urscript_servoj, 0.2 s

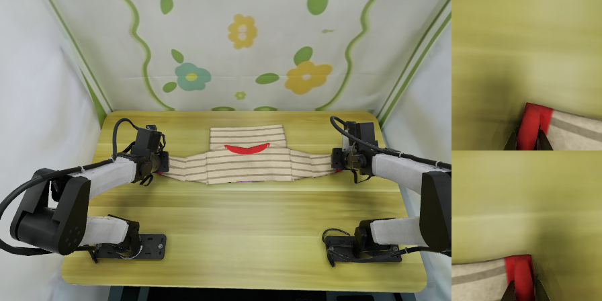R joints 5 77 28 -11 5 7, 286 -319 18, 50 -4 -86, -6 -100 1, 14. L joints -15 75 25 -9 -10 -16, 277 287 17, 53 4 -84, 6 -100 0, 15. Camera -165 33 837, 51 3 -86, 2 -100 -2
servoj([0.0848, 1.3441, 0.4839, -0.1972, 0.0868, 0.1281]) # right
rq_move(217) # right
servoj([-0.2603, 1.3149, 0.4384, -0.1626, -0.1711, -0.2711]) # left
rq_move(214) # left

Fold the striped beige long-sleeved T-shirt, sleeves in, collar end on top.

servoj([0.1683, 1.2744, 0.5937, -0.4040, 0.1350, 0.1855]) # right
rq_move(255) # right
servoj([-0.2574, 1.3326, 0.4295, -0.1785, -0.1585, -0.2750]) # left
rq_move(255) # left
